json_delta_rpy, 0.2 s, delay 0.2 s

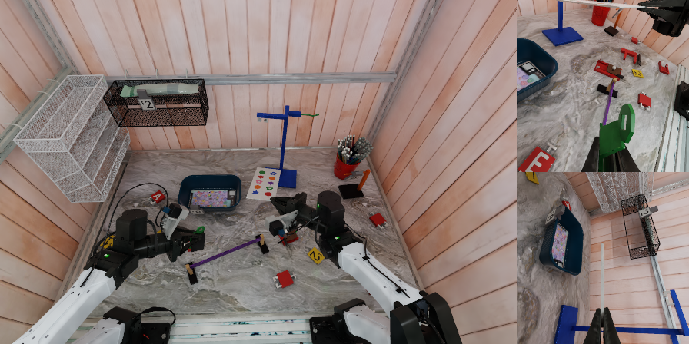R 313 -112 238, 62 76 -19, 34 -4 94, 2. L 228 122 189, 39 -81 -44, -76 -56 34, 14. Camera -114 -51 893, 64 -2 -77, -3 -100 0

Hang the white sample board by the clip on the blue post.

{"right": {"grip": 0.00}, "left": {"position": {"x": -0.4, "y": -9.6, "z": 6.3}, "rotation": {"roll": 0.2, "pitch": -6.7, "yaw": -4.5}, "grip": 0.00}}
